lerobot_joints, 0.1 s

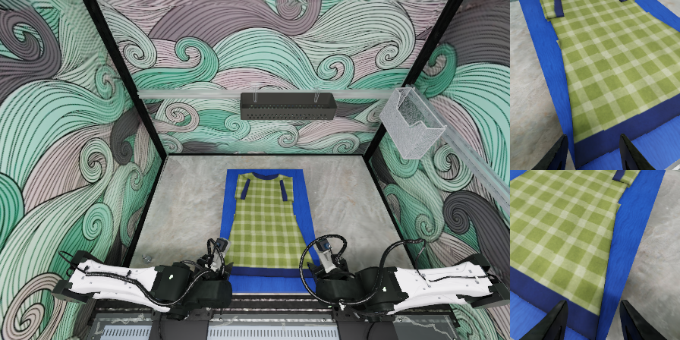R joints 93 44 37 -59 44 57, 108 -139 166, 68 32 -66, 44 -90 3, 50. L joints -95 38 36 -65 -44 -60, 105 157 171, 67 -34 -66, -44 -90 2, 49. Camera -135 57 899, 65 0 -76, 0 -100 0
{"right_j1.pos": 92.9, "right_j2.pos": 43.8, "right_j3.pos": 36.6, "right_j4.pos": -59.3, "right_j5.pos": 43.8, "right_j6.pos": 56.5, "right_grip.pos": 54, "left_j1.pos": -95.0, "left_j2.pos": 38.3, "left_j3.pos": 36.2, "left_j4.pos": -65.0, "left_j5.pos": -44.4, "left_j6.pos": -60.3, "left_grip.pos": 53}

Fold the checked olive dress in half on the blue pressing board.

{"right_j1.pos": 94.5, "right_j2.pos": 48.3, "right_j3.pos": 39.0, "right_j4.pos": -62.9, "right_j5.pos": 49.4, "right_j6.pos": 67.7, "right_grip.pos": 54, "left_j1.pos": -96.6, "left_j2.pos": 42.5, "left_j3.pos": 37.8, "left_j4.pos": -71.3, "left_j5.pos": -50.7, "left_j6.pos": -72.1, "left_grip.pos": 54}
